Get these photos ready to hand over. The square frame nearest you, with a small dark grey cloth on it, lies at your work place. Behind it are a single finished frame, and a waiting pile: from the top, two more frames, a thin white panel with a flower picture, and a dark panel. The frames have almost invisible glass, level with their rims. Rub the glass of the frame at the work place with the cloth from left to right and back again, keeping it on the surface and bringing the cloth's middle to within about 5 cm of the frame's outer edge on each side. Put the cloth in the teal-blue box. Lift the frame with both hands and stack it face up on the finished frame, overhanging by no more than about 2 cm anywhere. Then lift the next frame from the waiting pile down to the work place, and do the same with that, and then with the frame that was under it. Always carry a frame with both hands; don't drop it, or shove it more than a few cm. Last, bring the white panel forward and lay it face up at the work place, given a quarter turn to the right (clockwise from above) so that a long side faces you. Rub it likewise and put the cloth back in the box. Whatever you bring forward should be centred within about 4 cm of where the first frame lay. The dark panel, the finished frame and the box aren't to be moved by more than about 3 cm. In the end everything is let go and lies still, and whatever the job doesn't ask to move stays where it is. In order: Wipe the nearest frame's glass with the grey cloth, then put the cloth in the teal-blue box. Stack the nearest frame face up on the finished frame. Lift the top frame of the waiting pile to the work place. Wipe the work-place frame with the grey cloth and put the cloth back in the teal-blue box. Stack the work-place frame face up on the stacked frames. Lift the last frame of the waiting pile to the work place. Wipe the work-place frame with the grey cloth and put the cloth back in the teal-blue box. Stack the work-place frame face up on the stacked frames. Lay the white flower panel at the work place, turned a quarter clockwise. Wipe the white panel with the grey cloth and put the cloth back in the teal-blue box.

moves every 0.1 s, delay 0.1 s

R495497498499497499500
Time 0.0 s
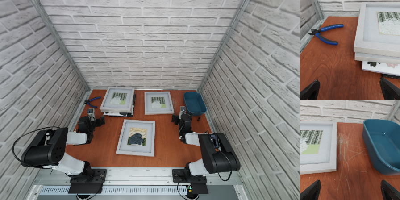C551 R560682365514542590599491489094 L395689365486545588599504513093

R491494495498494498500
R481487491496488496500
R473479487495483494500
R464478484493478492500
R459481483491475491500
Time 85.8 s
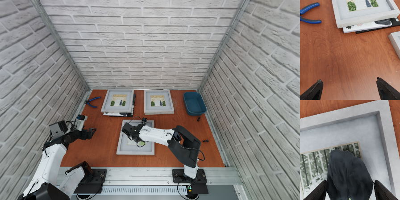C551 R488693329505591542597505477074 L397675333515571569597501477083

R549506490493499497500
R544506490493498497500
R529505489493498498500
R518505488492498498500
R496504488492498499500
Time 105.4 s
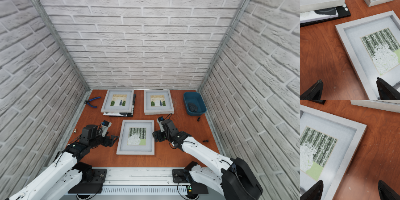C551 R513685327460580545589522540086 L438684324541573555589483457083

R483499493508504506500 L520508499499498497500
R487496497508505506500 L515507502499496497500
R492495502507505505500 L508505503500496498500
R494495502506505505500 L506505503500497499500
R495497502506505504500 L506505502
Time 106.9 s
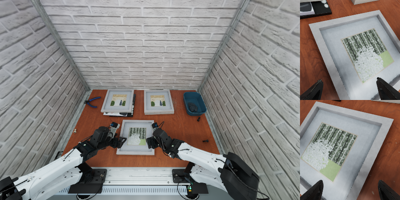C551 R502687320455575549587524543086 L451687322547572551586476456083

R502497503503503502500 L498504501
R501496503503502502500 L499502501
R500494503503501502500
R499496501
hold
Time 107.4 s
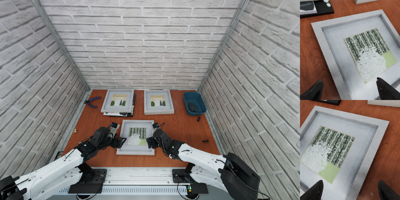C551 R503687321456573553588524541086 L450688322545572552587477457083

hold
hold
hold
R500508504499500499500 L499508504500501500500
R499515509 L498515510
R499523511499501498500 L499523511500502500500
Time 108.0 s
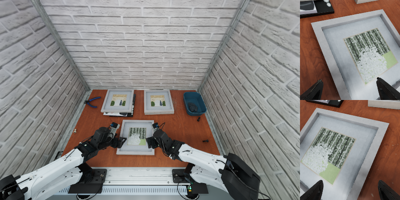C551 R502687322455572553588524541086 L450689322544573552588477458083

R500528510 L501523512501503499500
R498524507 L505517510503504497500
R497519506 L506512509505504496500
R496510505502499502500 L507502508506504496500
R496503505502499502500 L504501504504503498500
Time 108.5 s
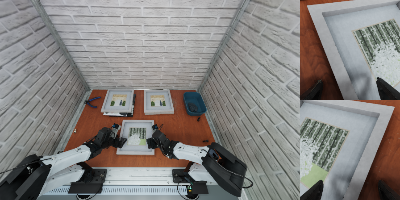C551 R503698323459574552589522539086 L449700325544574551588477458083

R497501503 L502501500
R498502501 L502501498
R497504499 L504501496
R496505497 L506501494
R492505493 L509501491
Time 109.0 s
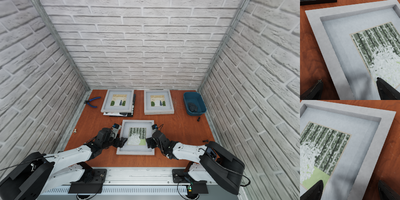C551 R502697324457572554589523540086 L450700325546572552587477456083

R489504491 L511501490
R492502495 L506501493
R492501497 L505500494
R492500498 L506500492
R492500498 L506500492
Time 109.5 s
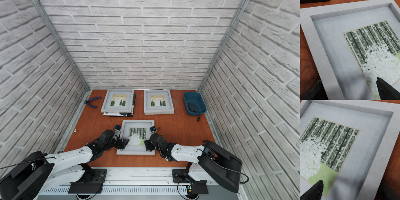C551 R499698321457572554589522541086 L453699323545572553587478457083

R490497499 L507497493
R489494501 L509495495498503499500
R487492502498497501500 L509492497497504499500
R486490504499497501500 L510490499497504498500
R487490504500497502500 L510490499498504498500
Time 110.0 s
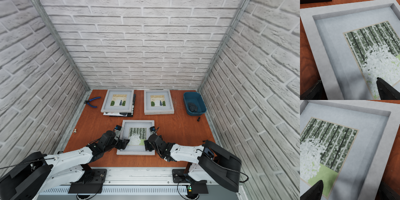C551 R499698321460574554590521538086 L453699323542573554589480459083

R487490504500497503500 L510490499499504497500
R487490504501497503500 L510490500499504497500
R487490504501497503500 L510490500500504497500
R487490504501497504500 L510490500500504497500
R487490504501497504500 L510490501500504497500
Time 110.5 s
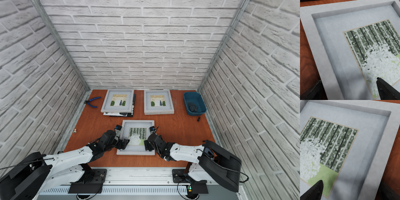C551 R499698321461575554590520538086 L453699323541574553589480459083

R487491504501497504500 L510490501500504496500
R488491504501498504500 L510490501501503496500
R488491504502498504500 L510490501502503496500
R489491503502498504500 L510491502502503495500
R489491502502498505500 L510491503502503495500
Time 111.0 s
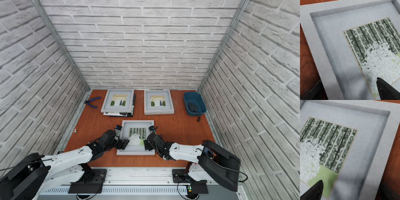C551 R499698321462575553591519538087 L453699322540576551589480459083

R489491502502498505500 L510491503502503495500
R485481500503493509500 L513483501504506492500
R481470497504488513500 L515475500505509490500
R483461495503488512500 L513466499504508491500
R484455493502488510500 L511460499504507493500
R486448495501488509500 L514450505504506494500
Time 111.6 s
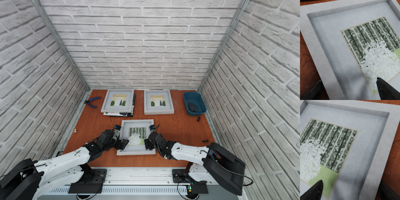C551 R499694321459574553589521541087 L453695321544574550587477457083

R487442501501488508500 L516443511505505494500
R489440509502487508500 L522445521505504495500
R491441514503486509500 L527450528504505495500
R492453518502485509500 L530460534504505495500
R491462518501483509500 L531467536505505494500
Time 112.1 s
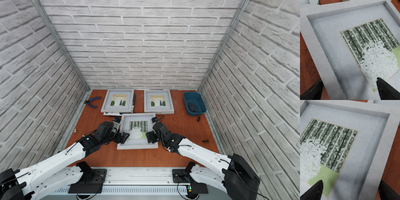C551 R503677328458573553588521542087 L457678327545573551587476457083

R487471513501483509500 L529474530505506494500
R488479514500483508500 L530477532506506494500
R490485517500483507500 L533477537507506494500
R489487516500484508500 L534477536507506493500
R490488518500485508500 L535477540509505492500
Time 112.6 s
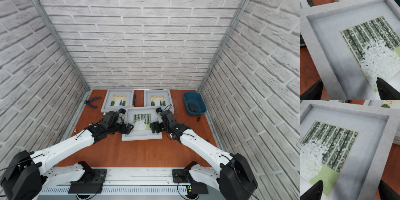C551 R510671341456574552587521544087 L464674339545574550587476457083

R491489519500485509500 L536477543510505492500
R490489516500485509500 L536477541510505491500
R492490518500485509500 L537478544510505492500
R492491519499485509500 L538479545510505492500
R489492514499485509500 L535480540510505492500
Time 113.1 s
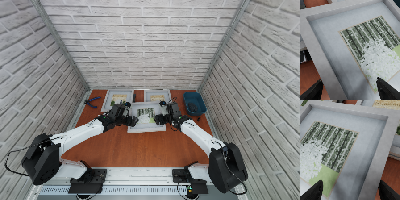C551 R517671354456574551587521544087 L471674351545574550587476458083

R489494514498485509500 L535483540509505493500
R490495514497485509500 L536484540507505494500
R488496510497486509500 L534485536507505494500
R488497511497486509500 L534487535506505495500
R487498511496485509500 L534491534504505496500
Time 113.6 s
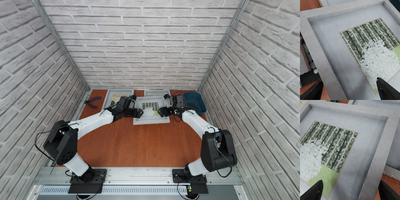C551 R525671368456574551587521544087 L479673365545573551587475458083

R485497508495485510500 L532492531504505496500
R486497511496485510500 L533493532505506495500
R485499510495485510500 L534494531504506496500
R483499506495486511500 L532494528504506496500
R484501509495486511500 L534496530504506496500
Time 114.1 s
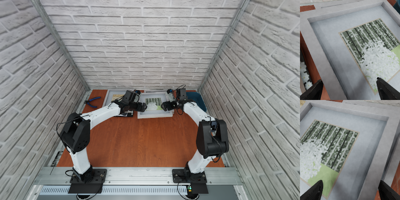C551 R532671381456574551587521545087 L486673378545573551587475458083

R483503509494486511500 L535499530504506496500
R480502505495486511500 L532498525504505496500
R480505507495486511500 L534501526504505496500
R479508506495486511500 L535503525504505496500
R477507504495487511500 L534502523505505496500
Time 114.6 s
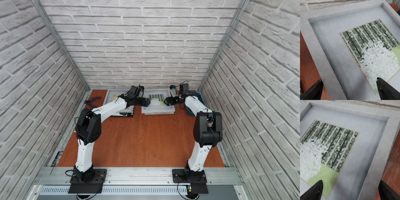C551 R539673392455574551586521546087 L493674390545572552587475458083

R475510501496487511500 L532505520505505495500
R471512496496486511500 L529507514505505496500
R470511497496486511500 L529505515506505495500
R469509495497486511500 L528503513506505495500
R467509490497487512500 L526502509506505495500
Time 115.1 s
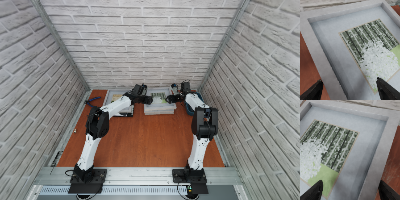C551 R543678401456574551587521546087 L497679398546572552587475458083

R465507486497487512500 L525500506507505495500
R464507485496487512500 L524499504507505495500
R465509484496487512500 L524500505507505494500
R465511484495488512500 L524502506507505494500
R465512483495488511500 L524503506507505494500
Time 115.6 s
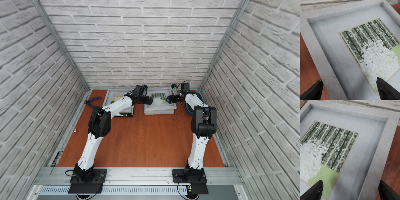C551 R544680403455573551586520546087 L498682399545572552587475458083

R464511482495488511500 L524501505507505494500
R464509481495488511500 L523498504507505494500
R464507480495488511500 L523496503507505494500
R464508479494488511500 L523495503507505494500
R464508478494488511500 L523495502507505495500
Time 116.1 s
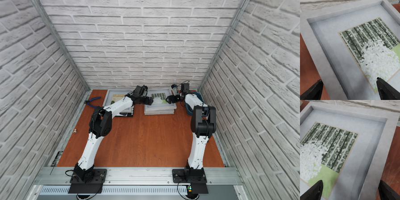C551 R544681404455573552586520546087 L498684400546572552587475458083

R464508478494488511500 L523495502507505495500
R464509478493488511500 L523495502507505495500
R464509478493488511500 L523495502507505495500
R464508478493488511500 L523495502507505495500
R462513477493489511500 L521498503507506495500
R460518476493490511500 L519501504507507495500
R459522475493490511500 L517505504507508495500
R458524474492491511500 L516508504507509495500
R459523476493491511500 L517512502506508496500
R460523477493490510500 L518516499505507496500
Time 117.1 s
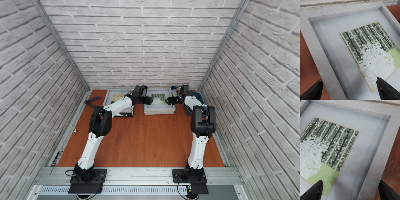C551 R544685402455572552586521546087 L498684402547570553586475456083

R461524476491490510500 L518521495502506497500
R462528472488490509500 L518525491500506498500
R462531469487491509500 L517526489499506499500
R463533466485491509500 L516526488498506499500
R475531471486494507500 L505526490497504501500
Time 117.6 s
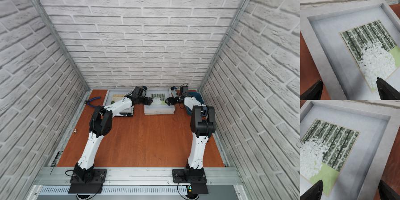C551 R544686404455570555586520546087 L497687402548570553586475456083

R486528475487497504500 L494528491496501503500
R497526480488499502500 L484530492495499505500
R508524485490502500500 L474532493493497508500
R508512486490502500500 L474516493493497508500
R509500488491502500500 L475499494494496507500
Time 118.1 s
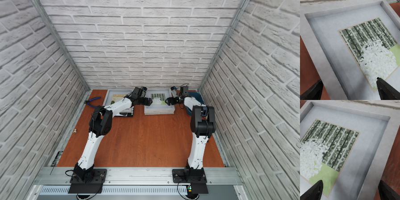C551 R544686404455570555586520546087 L497688402550570552585474454083

R504488488492502500500 L468491493495496506500
R501482487492502500500 L459482497497495506500
R491487483492502501500 L445484501499494506500
R484489483492503501500 L434496501498494507500
R477492483493503501500 L432511498496494507500
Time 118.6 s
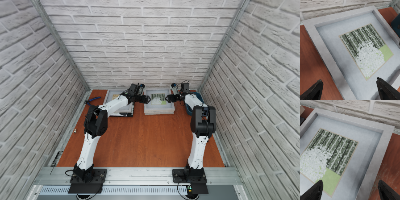C551 R543679406454569556586519547087 L492678401553568551583472451083

R467496484493503501500 L434518498496495507500
R465499486494505501500 L437517497497496507500
R464499488496506501500 L438511497498496506500
R478501489496507500500 L452508498499496506500
R480503489495507500500 L452506498500496506500
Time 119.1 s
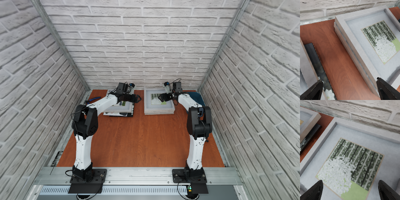C551 R526674405451567556584520550087 L472677401552569550583471453083

R479505490495508500500 L450509497499496506500
R472506490495508500500 L443512495498496506500
R478508489495507500500 L450514497497495506500
R477510489495507500500 L448515496497495506500
R479512491494508500500 L448517494496496506500
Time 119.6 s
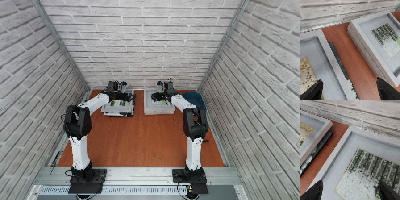C551 R511671405449563558584520551087 L458674403553566553583472452083

R475513492494508500500 L444519491496496506500
R480515491494507499500 L450519492495495506500
R477516493494507499500 L448520491495495506500
R477519496494508499500 L449521490494496506500
R473521498494508499500 L444522488494496506500
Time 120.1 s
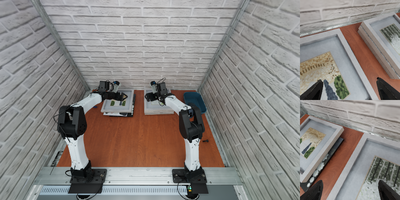C551 R498668404448560561584521550087 L444673405553564555583473451083

R480526497493507499500 L450523488493495506500
R479528496492507498500 L450524487492495506500
R479528496492508498500 L451524485492496505500
R473525498493508498500 L446525485492496505500
R480526495493508498500 L453525486492496505500
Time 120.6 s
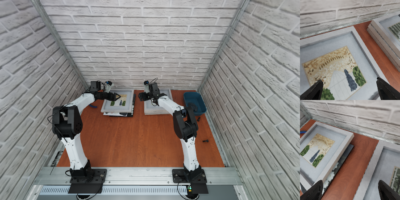C551 R484667404447558562583523550087 L429674405552564557583475451083

R478528495493508498500 L452526487491496505500
R478530497493508497500 L454527488491497504500
R473529500494508498500 L450528489491497504500
R482530498494507497500 L458531489490496503500
R485533496493507496500 L465538488488496503500
